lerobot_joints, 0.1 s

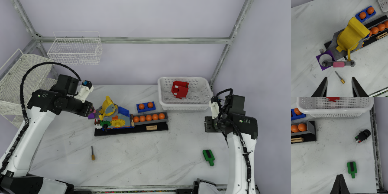R joints -16 65 80 -75 -8 -12, 247 -347 268, 51 0 -86, -1 -100 -1, 0. L joints -15 83 100 -76 3 4, 318 210 293, 47 -19 -86, -36 -93 1, 38. Camera -120 -41 891, 65 -2 -76, -2 -100 1
{"right_j1.pos": -15.7, "right_j2.pos": 64.6, "right_j3.pos": 79.5, "right_j4.pos": -75.2, "right_j5.pos": -8.0, "right_j6.pos": -12.4, "right_grip.pos": 0, "left_j1.pos": -15.1, "left_j2.pos": 83.2, "left_j3.pos": 99.5, "left_j4.pos": -75.9, "left_j5.pos": 3.2, "left_j6.pos": 4.4, "left_grip.pos": 40}

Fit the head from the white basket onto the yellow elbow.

{"right_j1.pos": -15.9, "right_j2.pos": 66.7, "right_j3.pos": 81.8, "right_j4.pos": -74.7, "right_j5.pos": -9.4, "right_j6.pos": -13.4, "right_grip.pos": 43, "left_j1.pos": -14.3, "left_j2.pos": 83.7, "left_j3.pos": 103.7, "left_j4.pos": -80.5, "left_j5.pos": 3.9, "left_j6.pos": 5.0, "left_grip.pos": 41}
